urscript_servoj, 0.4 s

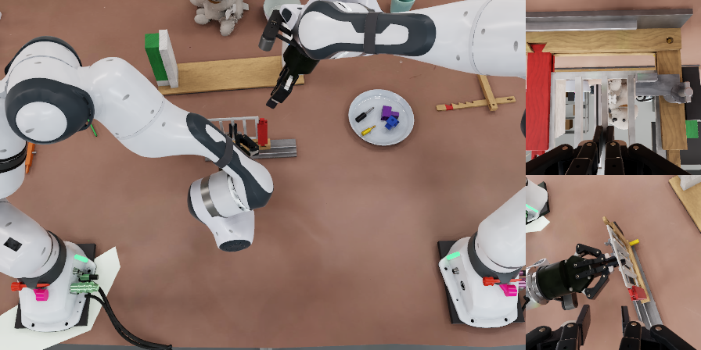R joints 24 5 23 -119 33 129 -45, 337 -24 265, -22 44 -87, 91 -22 -34, 37. L joints -35 35 -46 -134 106 86 26, 332 81 128, 97 5 -25, -5 100 0, 7. Camera -298 -1 1232, 41 1 -91, -1 -100 -1
servoj([0.4174, 0.0871, 0.3979, -2.0793, 0.5772, 2.2510, -0.7902]) # right
rq_move(149) # right
servoj([-0.6101, 0.6057, -0.8069, -2.3353, 1.8435, 1.4944, 0.4465]) # left
rq_move(236) # left

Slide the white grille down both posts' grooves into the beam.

rq_move(151) # right
servoj([-0.6329, 0.6565, -0.7792, -2.3176, 1.8679, 1.4754, 0.4224]) # left
rq_move(254) # left
